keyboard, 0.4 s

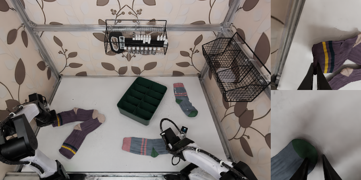R 228 871 312, 26 88 40, 87 -4 -49, 33. L -507 827 447, -10 97 22, 91 0 41, 8. Camera 892, -1 77 64, 100 1 0

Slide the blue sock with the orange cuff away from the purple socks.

R> x33 L> a9 f6 w53 i2 e8 j1 x8
